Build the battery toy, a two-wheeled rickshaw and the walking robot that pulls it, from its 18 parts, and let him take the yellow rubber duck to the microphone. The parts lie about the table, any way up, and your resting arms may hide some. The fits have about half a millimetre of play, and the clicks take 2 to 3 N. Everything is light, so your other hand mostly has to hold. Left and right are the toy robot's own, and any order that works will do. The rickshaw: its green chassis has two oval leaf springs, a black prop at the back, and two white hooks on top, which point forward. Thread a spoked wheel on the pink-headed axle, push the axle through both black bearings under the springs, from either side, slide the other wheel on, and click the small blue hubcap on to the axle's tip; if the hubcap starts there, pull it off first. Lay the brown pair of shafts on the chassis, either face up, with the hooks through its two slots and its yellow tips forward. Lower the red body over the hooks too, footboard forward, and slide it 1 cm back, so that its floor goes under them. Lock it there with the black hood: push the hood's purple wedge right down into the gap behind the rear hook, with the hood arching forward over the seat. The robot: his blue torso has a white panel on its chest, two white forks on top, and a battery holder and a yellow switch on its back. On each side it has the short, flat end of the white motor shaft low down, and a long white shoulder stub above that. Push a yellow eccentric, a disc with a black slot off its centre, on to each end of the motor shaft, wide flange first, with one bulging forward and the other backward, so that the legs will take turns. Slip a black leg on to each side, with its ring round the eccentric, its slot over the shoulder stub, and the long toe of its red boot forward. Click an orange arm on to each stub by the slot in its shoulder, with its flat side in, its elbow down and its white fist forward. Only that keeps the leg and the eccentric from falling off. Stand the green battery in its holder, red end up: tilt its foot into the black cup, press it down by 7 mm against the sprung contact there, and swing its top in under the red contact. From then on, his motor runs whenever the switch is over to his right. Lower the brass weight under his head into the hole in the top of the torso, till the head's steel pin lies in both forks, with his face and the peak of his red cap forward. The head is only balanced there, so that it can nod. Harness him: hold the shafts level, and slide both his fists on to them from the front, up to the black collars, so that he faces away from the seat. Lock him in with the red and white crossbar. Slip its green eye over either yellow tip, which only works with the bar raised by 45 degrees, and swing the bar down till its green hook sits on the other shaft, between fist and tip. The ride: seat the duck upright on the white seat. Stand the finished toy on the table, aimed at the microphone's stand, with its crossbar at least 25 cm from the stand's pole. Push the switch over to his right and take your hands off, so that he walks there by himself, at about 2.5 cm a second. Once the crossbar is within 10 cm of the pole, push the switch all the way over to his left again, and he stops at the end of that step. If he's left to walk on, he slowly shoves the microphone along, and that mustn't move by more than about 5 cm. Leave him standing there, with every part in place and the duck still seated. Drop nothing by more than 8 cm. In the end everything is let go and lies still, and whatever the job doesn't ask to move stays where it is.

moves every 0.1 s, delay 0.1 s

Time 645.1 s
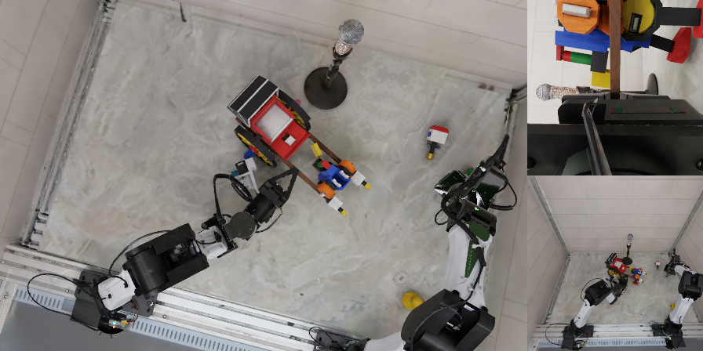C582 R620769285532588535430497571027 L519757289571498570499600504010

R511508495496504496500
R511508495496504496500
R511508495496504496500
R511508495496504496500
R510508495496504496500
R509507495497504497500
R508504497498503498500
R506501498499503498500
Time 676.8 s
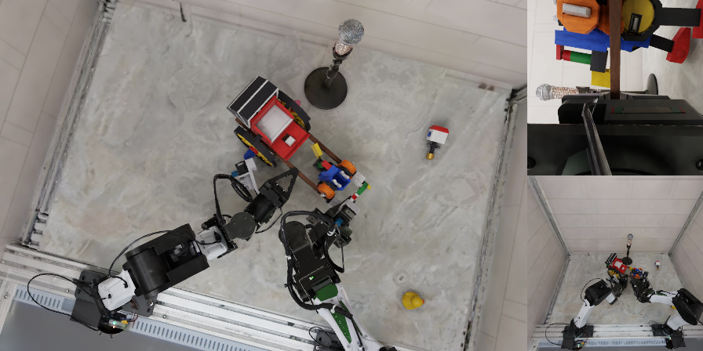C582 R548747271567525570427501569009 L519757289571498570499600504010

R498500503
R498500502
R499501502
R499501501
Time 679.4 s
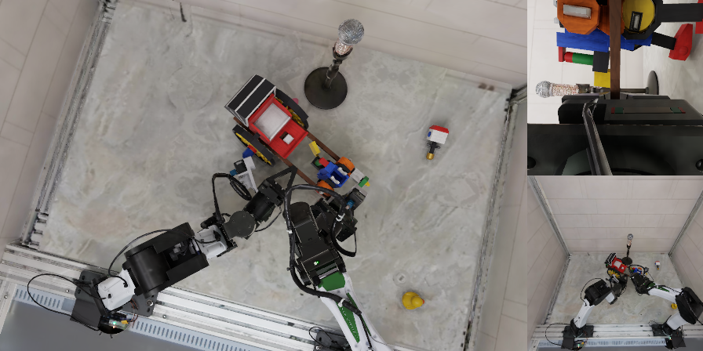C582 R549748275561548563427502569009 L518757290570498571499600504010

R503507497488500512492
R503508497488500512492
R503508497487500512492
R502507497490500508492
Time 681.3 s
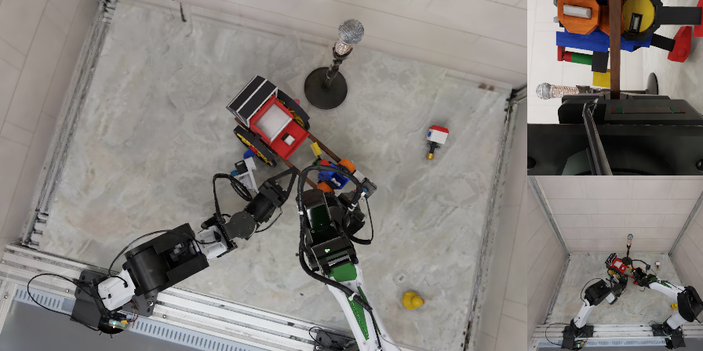C582 R551750275552567553428502569009 L519757289571498570499600504010

hold
hold
hold
hold
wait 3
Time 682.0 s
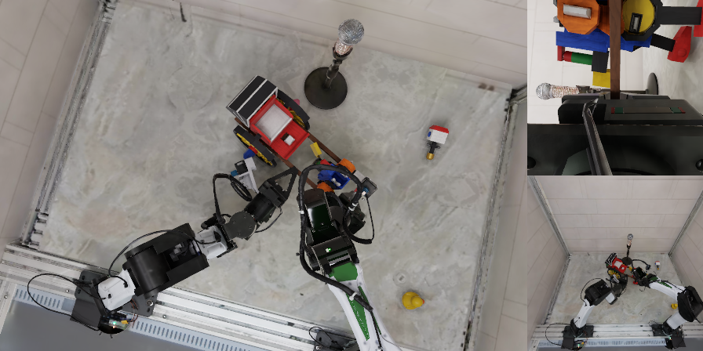C582 R551751275551568552428502569009 L519757289571498570499600504010

hold
R501501499499499501492
R501502500497499502492
R501501500497499502492
hold
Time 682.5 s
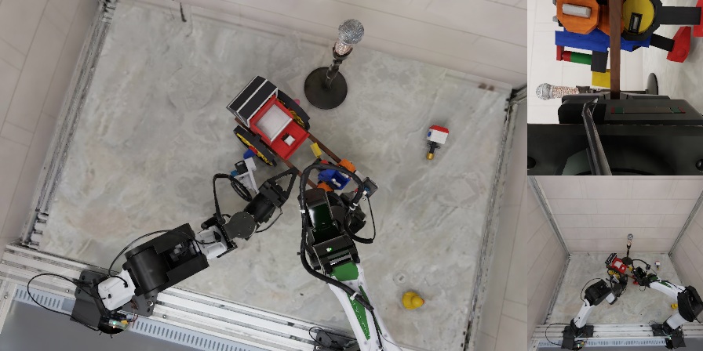C582 R551751275550570551428501569009 L519757289571498570499600504010

hold
hold
hold
R501502501497500502492
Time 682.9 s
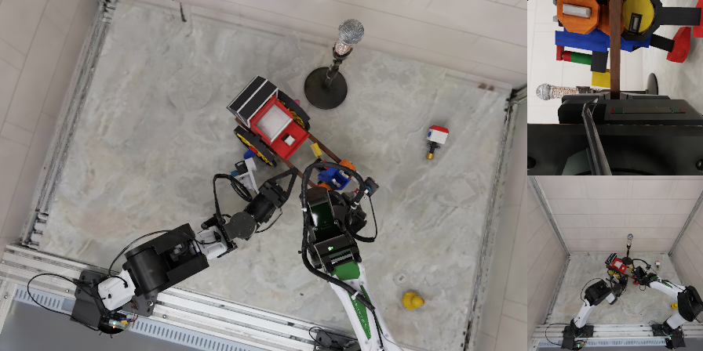C582 R551751275549571550428501569009 L519757289571498570499600504010

R501503501494500505492
R501505501492500507492
R501506500491500508492
R501506499492500508492
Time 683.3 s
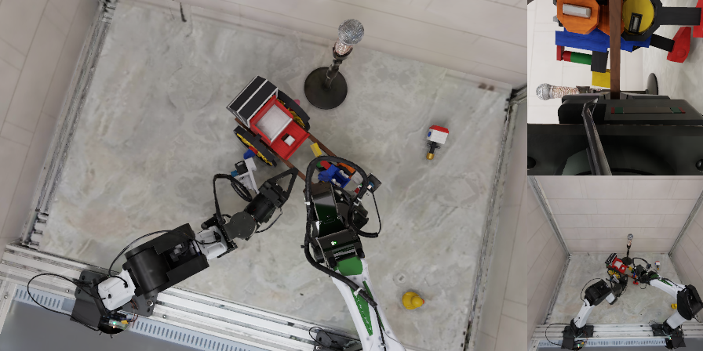C582 R551752275546576546428502569009 L519757289571498570499600504010

R501506499492499507492
R500506499493499506492
R500506499493499506492
R500506499493499505492
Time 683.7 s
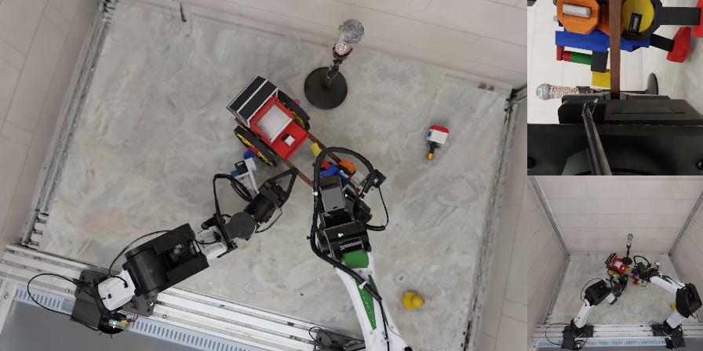C582 R552753276540583540428502569009 L519757289571498570499600504010

R500506498492499506492
R500505498494498504492
R500504498496498502492
R500503499
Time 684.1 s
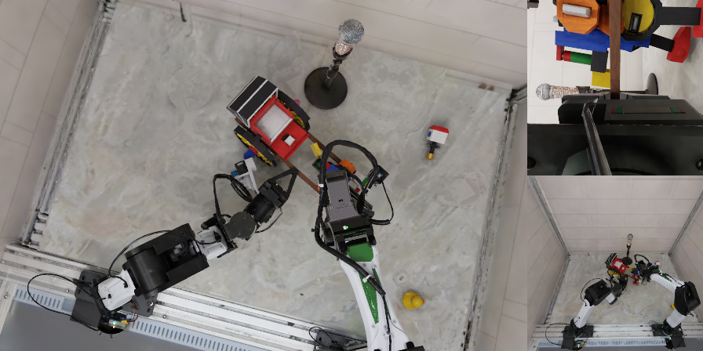C582 R552754276535587535427502569009 L519757289571498570499600504010

R500502499
R500501499500499499492
R500500499
hold
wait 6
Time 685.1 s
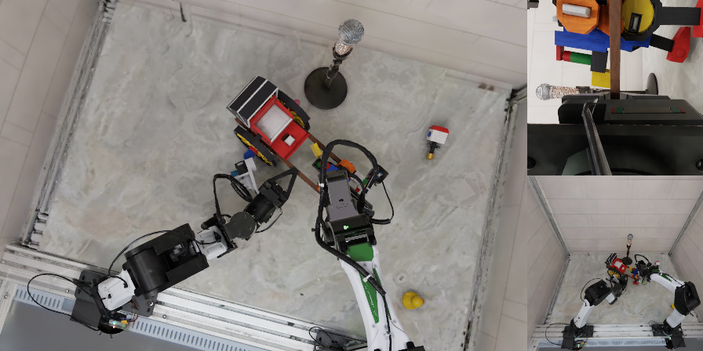C582 R552754276535587535427502568009 L519757289571498570499600504010

hold
hold
hold
hold
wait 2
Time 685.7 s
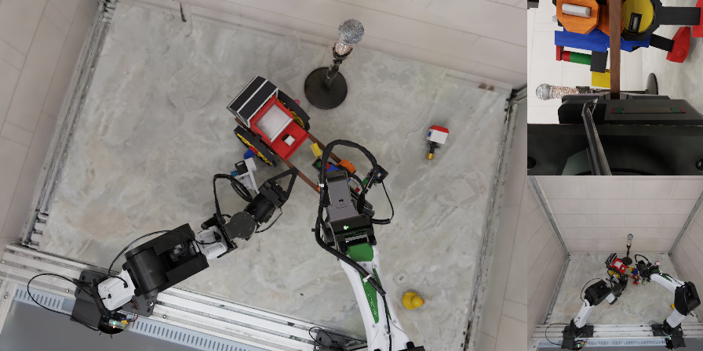C582 R552754276534587535426502568009 L519757289571498570499600504010

hold
hold
R501500500500500499514 L500500500500500500514
R500500500500500500506 L499501499500500500505
R500497500500500500508 L498501498500500500516
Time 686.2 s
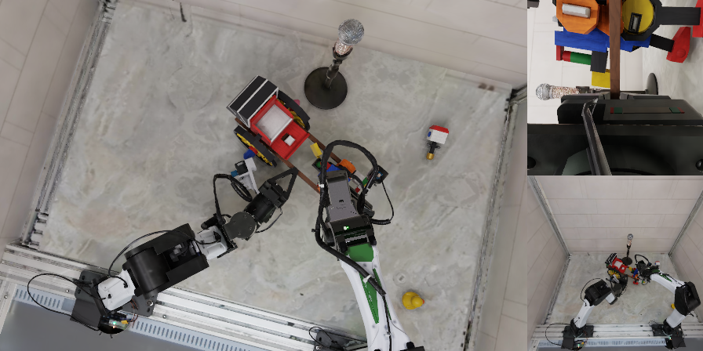C582 R552754276535587535426502568014 L519757289571498570499600504014

R500494501 L497499497500500500508
R500486501 L493498493500500499510
R500478501 L490495489
R498460500 L485492483
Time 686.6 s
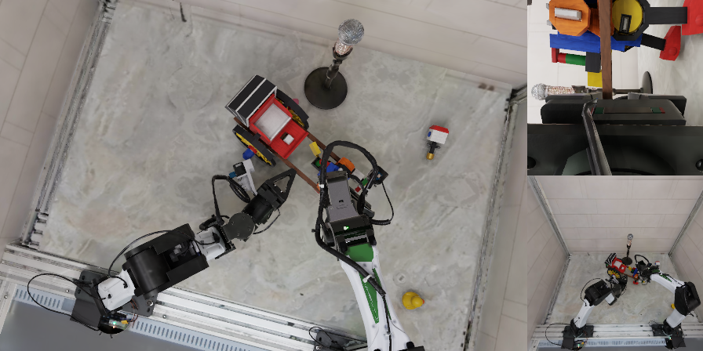C582 R552754275535587534426503568018 L517760288571501570496600503028

R495446498 L482490479502500497500
R510459478493502501505 L487479486503499495500
R525480455484503501505 L493469494503499494500
R539506436474504503508 L498468500504498493500
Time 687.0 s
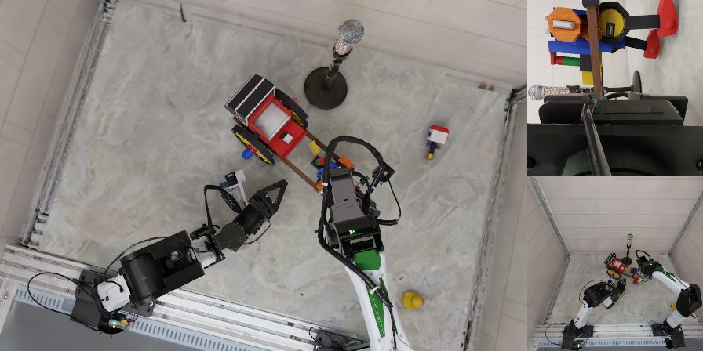C582 R552743276535587535426502568020 L512762282572505569492600501029

R546520428470504506506 L499477501503498495500
R544526425469503511508 L499490501502499497500
R540526426471502516505 L500494500
R537524430476501521508 L500494500
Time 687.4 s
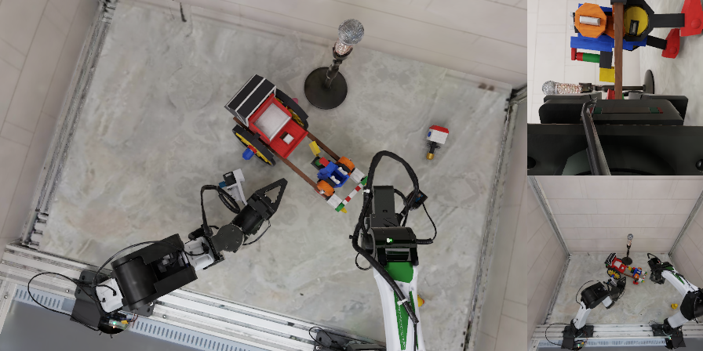C582 R570747254533594506433519572031 L512756282572500570497600503029

R535523432480501524506 L500495500
R532522435485500527508 L500494500
R529521439489499529505 L500494500
R525518447494498528506 L500494500
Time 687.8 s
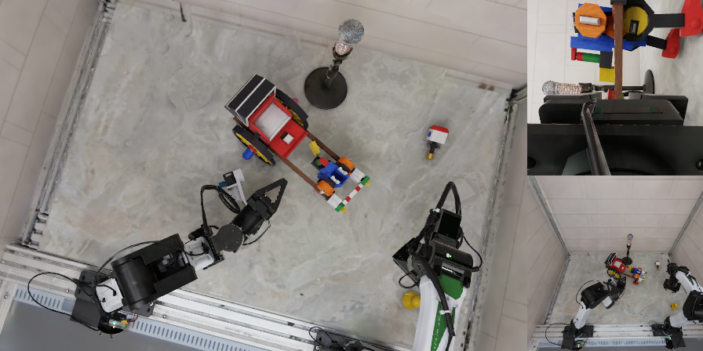C582 R588756233513598484437520575040 L512756282572500570497600503029

R521517453497497527500 L500495500
R511520465499496524500 L500494500
R503524474500495521500 L500494500
R494524486501495515500 L500494500
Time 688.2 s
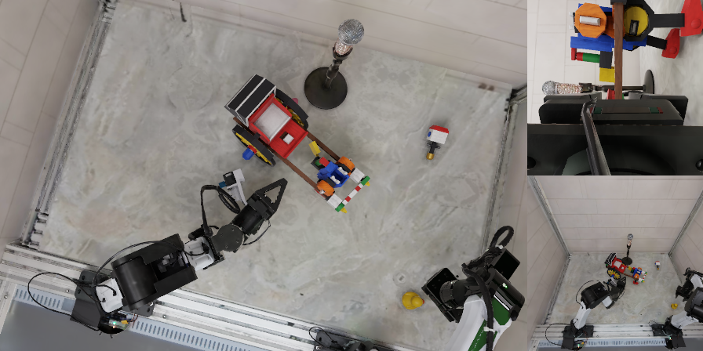C582 R599761216492598479438511577045 L512756282572500570497600503029

R491522496502495510500 L500494500
R491515502503497507500 L500495500
R494509504503498505500 L500495500
R495505505502499505500 L500495500
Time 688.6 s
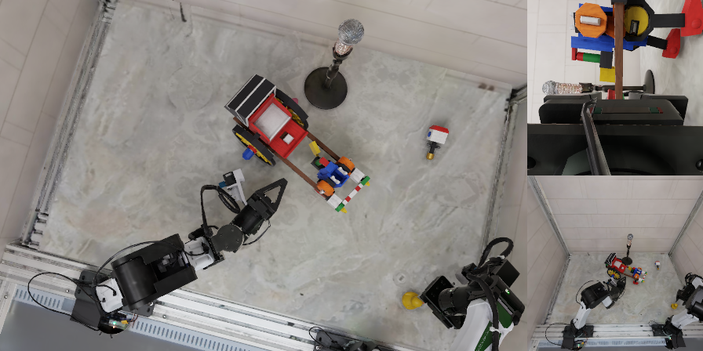C582 R598767213486597479434506575045 L512756282572500570497600503029

R494503504501500505500 L500496500
R494502503501500505500 L500496500
R493502502500501505500 L500496500
R493502502500501505500 L500496500
R493502502500501505500 L500497500
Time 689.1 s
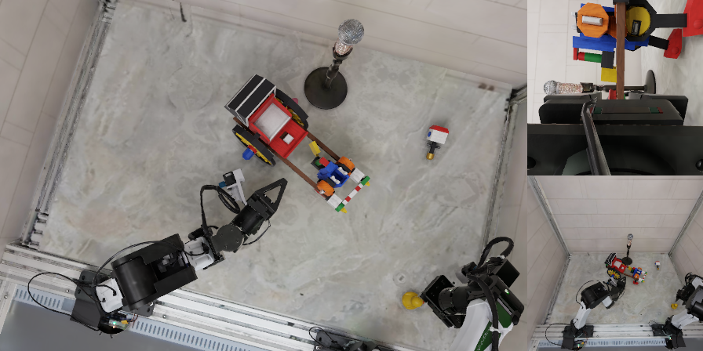C582 R599767213486597480433506574045 L512755282572499570498600503029

R493502502500501505500 L500498500
R493502502500501505500
R494502502500501505500
R494502502500501505500
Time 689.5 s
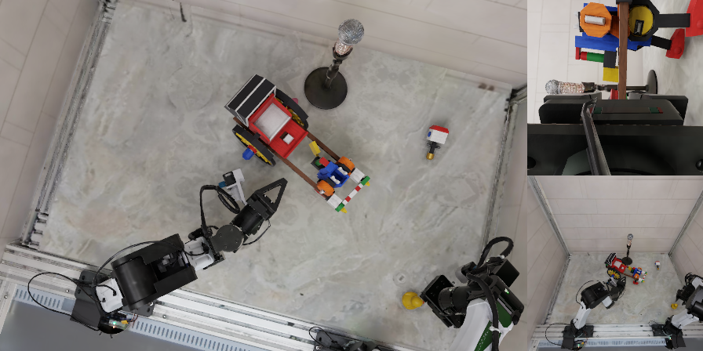C582 R598767213486597480433505574045 L512755282572498570499600504029

R494501501500501505500
R495501501500501504500
R495500501500500504500
R495500501500500504500
R495500501500500504500
R495500501500501504500
R495500501500501504500
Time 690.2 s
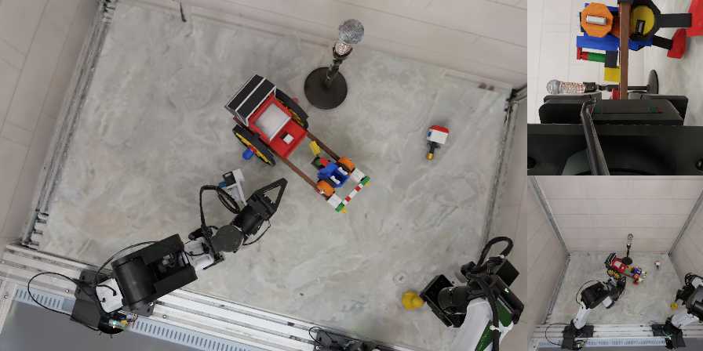C582 R598768214485597480433505574045 L512754282571498570499600504029

R496500501500500503500
R496500501
R496500500
R496500500
R496500500
R496500500
R495506499500502503500
R493512498500504503500
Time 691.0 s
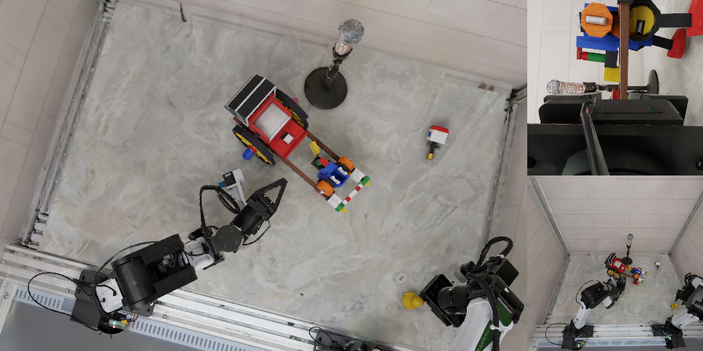C582 R598768214484597481433504575045 L512754282571498570499600504029

R493516497500505502500
R496513499500504501500
R500511501501504500500
R501510502501503499500
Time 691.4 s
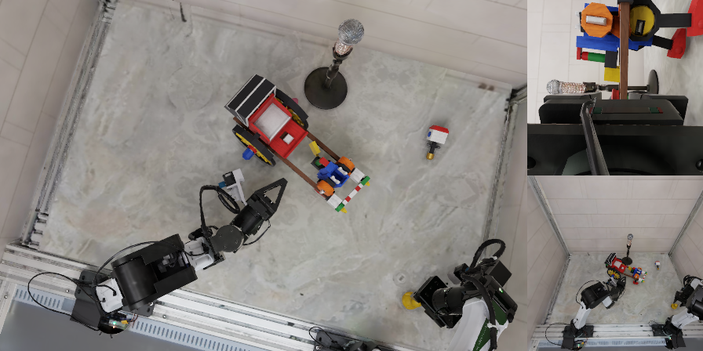C582 R595771212481596480434503575045 L512754282571498570499600504029

R500511501500503499500
R499511500500503500500
R500511500
R500510500
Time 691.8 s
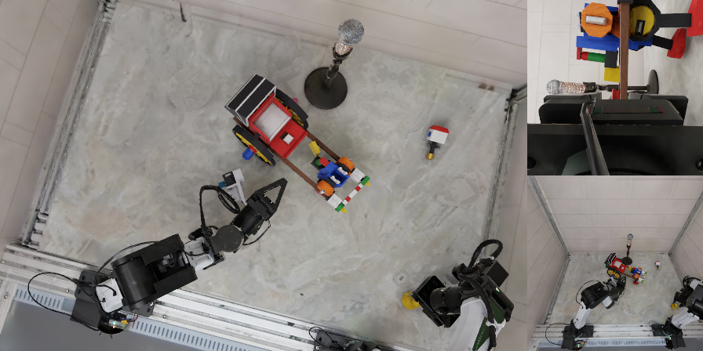C582 R595774212481596480435503576045 L512754282571498570499600504029

R500507501
R501504501
R501503501
R500503501
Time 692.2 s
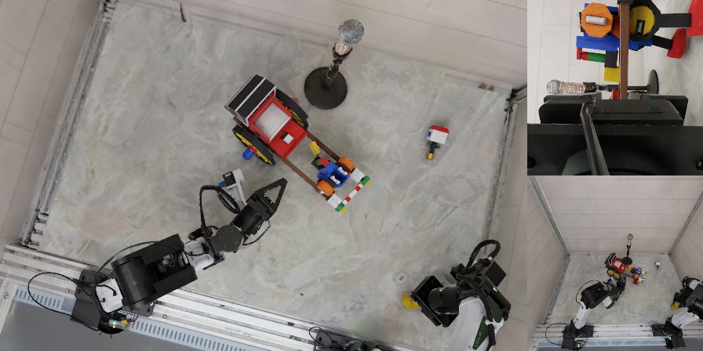C582 R595776212481596481435502576045 L512754282571498570499600504029

R500502501
R500502500
R500502500
R500502500
R500502500
R500502500
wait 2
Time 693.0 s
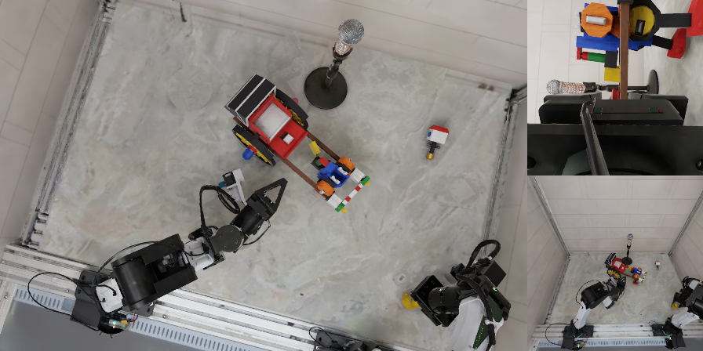C582 R595776212481596481436502576045 L512754282571498570499600504029

hold
hold
hold
R500500500500500500476
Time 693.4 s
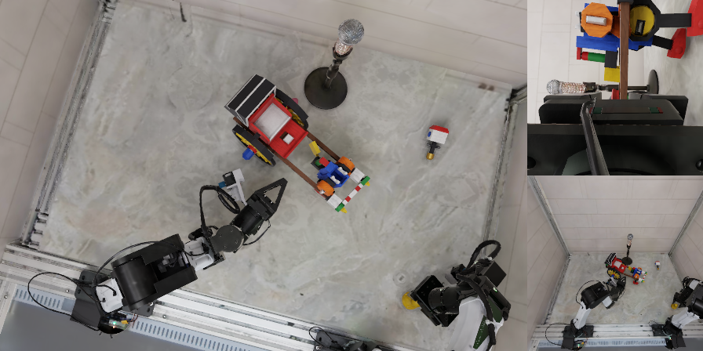C582 R595776212481596481437502577045 L512754282571498570499600504029

R500500500500500500476
R500500500500500500486
hold
hold
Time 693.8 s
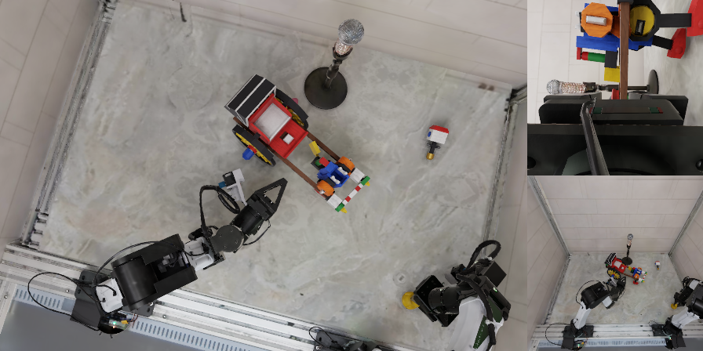C582 R595776212481596481437502577021 L512754282571498570499600504029

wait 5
R500491500
R500482500
R491470504500502499500
R483460510501503497500
R461466521502508495500
R440476531503511495500
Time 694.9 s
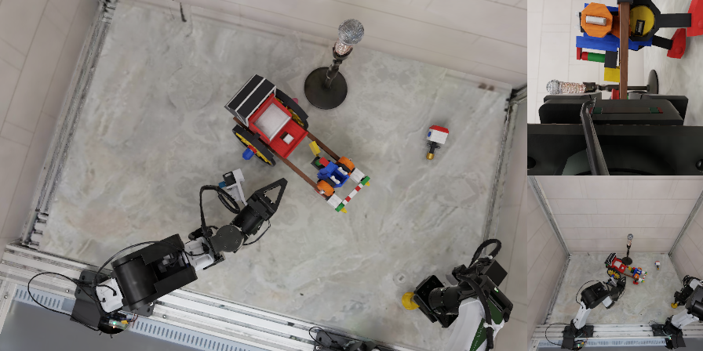C582 R592770214482596481438503579021 L512754282571498570499600504029

R426487535503516497500
R422494533502520499500
R425495535502524500500
R427496539503525500500
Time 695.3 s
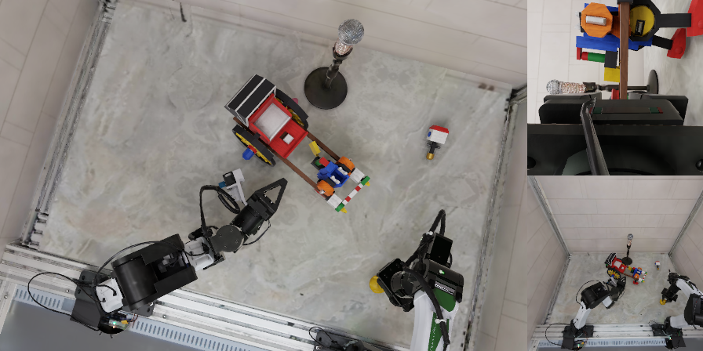C582 R569767224484597484442504581021 L512754282571498570499600504029

R429496541503526501500
R429495544502525502500
R436494545502524503500
R440494544502522504500
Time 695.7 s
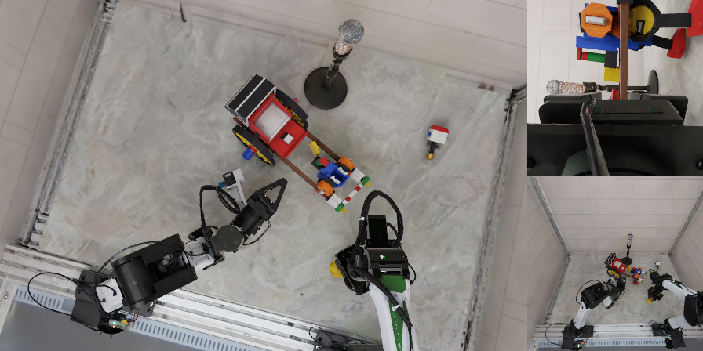C582 R546767234482597485455505589021 L512754282571498570499600504029

R454501534502518504500
R465508527501514504500
R480513519501510502500
R489514515503506501500
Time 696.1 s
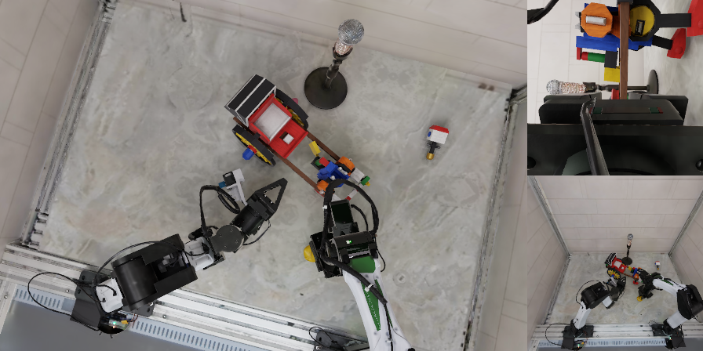C582 R533770242477596486469506595021 L512754282571498570499600504029

R494508512504503501500
R496503508504501501500
R496501505
R497500504
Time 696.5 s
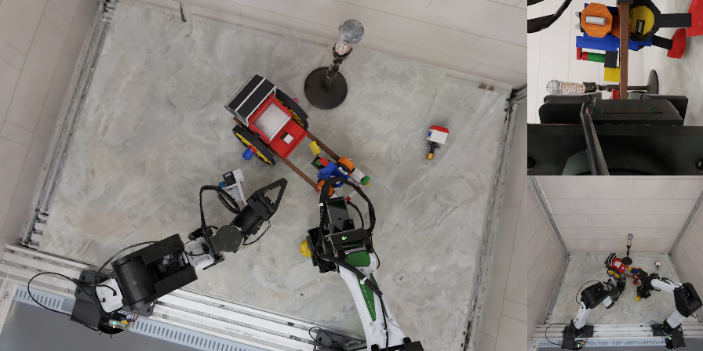C582 R531773244475596489473504596021 L512754282571498570499600504029

R498500502
R498500502
R498500501
R498500501
R498500501
R498499501
R498499501
R498500501
R498499501
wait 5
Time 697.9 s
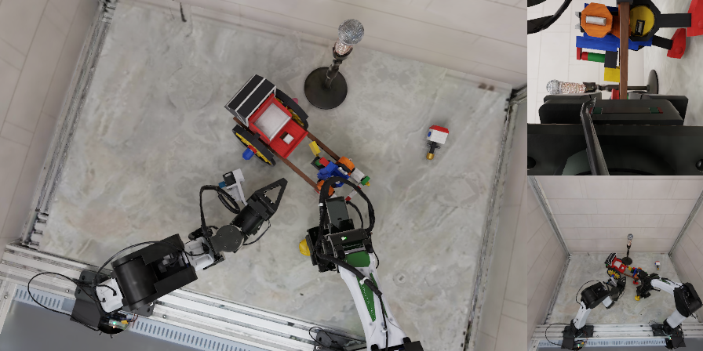C582 R531773245475596490473503596021 L512754282571498570499600504029

hold
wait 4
R500503501
R500506501
R500508501
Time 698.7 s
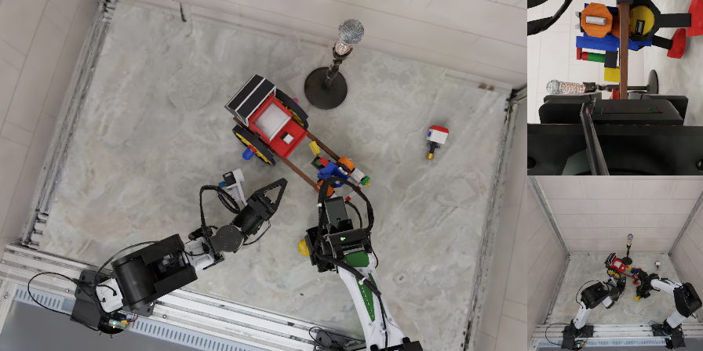C582 R530773245474596490473502596021 L512754282571498570499600504029

R501508499
R501509498
R501510498
R501509498
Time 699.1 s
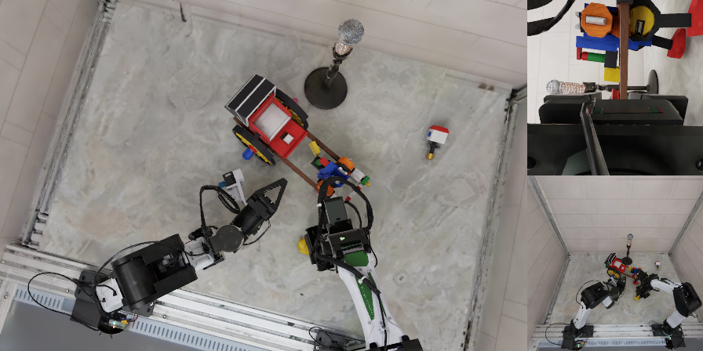C582 R530774245474596491473501596021 L512754282571498570499600504029

R501508498
R501506498
R501505498
R501505497499501499511
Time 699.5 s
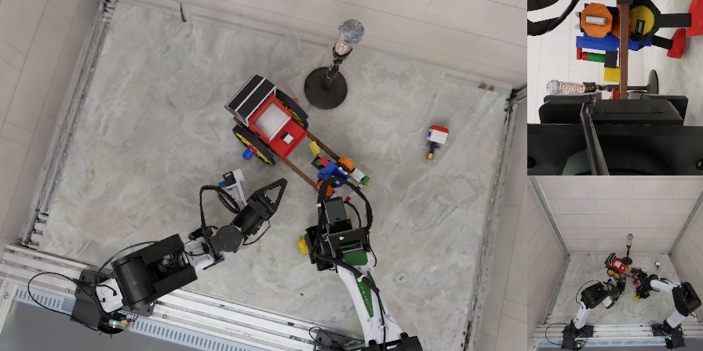C582 R530775246474596491473501596021 L512754282571498570499600504029

R501504497498501499511
R501504497498500499506
R502503497
R502503497
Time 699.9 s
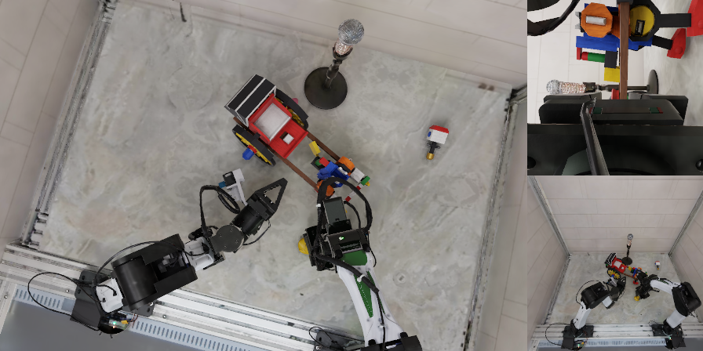C582 R530776245474596491473501596031 L512754282571498570499600504029

R502503497
R502503497499500499515
R502503497499500499515
R502503497499500499508
R501503498
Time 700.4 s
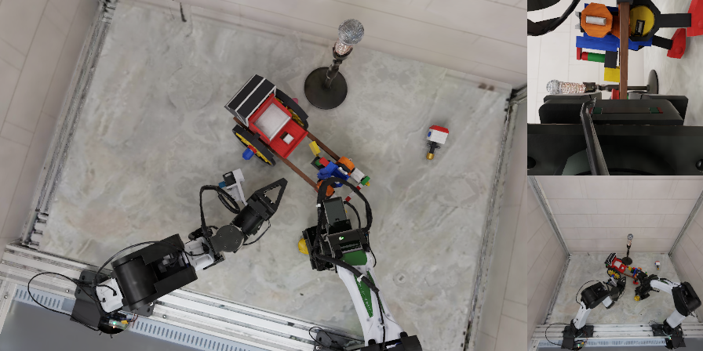C582 R530776245474596491473502596045 L512754282571498570499600504029

R501503498
R501502498
R502502498
R502502499
R502502499
R502502499
R502502499
R502502499
R501502499
R501502499
R501502499
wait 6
R502491501
R504482501
R507470501503496500500
R510457503507491501500
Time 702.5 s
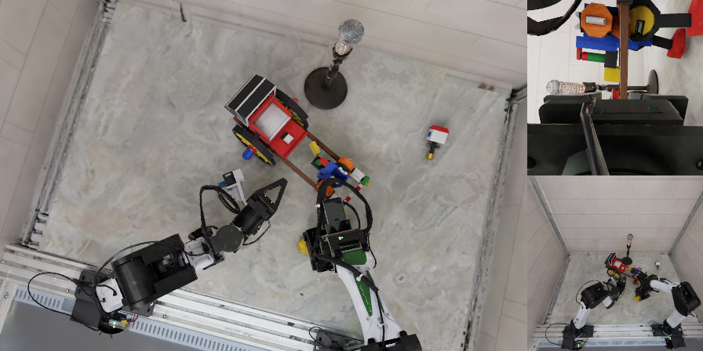C582 R530776244475596489473504596045 L512754282571498570499600504029

R510459501514481501500
R510465498519473501500
R508475493521466501500
R508482491521463500500
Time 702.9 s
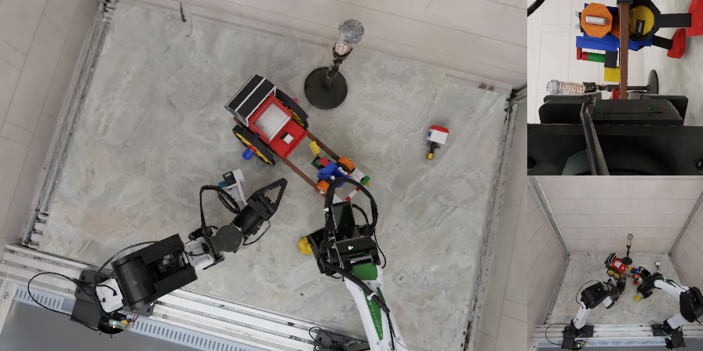C582 R532765244475597497458492590045 L512754282571498570499600504029

R508484493522461500500
R507484496525460501500
R506483498526459501500
R505482499527459502500
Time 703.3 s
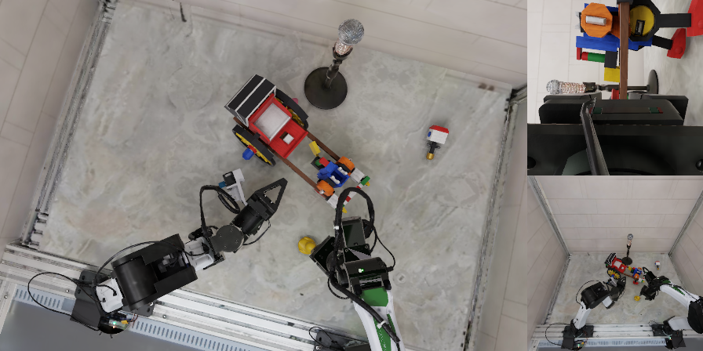C582 R535762240475597506430478568045 L512754282571498570499600504029

R502480500527458502500
R501481499527458503500
R500480498527457503500
R499480497528457503500
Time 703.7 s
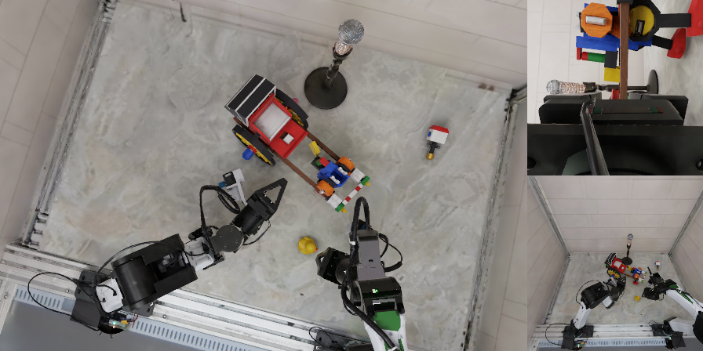C582 R537758237470594516412466533045 L512754282571498570499600504029

R498480497528457503500
R497480495527456504500
R497480494527456504500
R497480492527456504500
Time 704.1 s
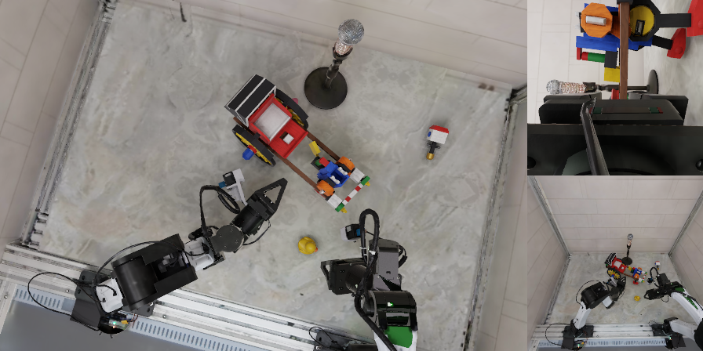C582 R539754235461589524408462491045 L512754282571498570499600504029

R495482492528456504500
R494484493529456504500
R492494499531457503500
R491504504532458502500
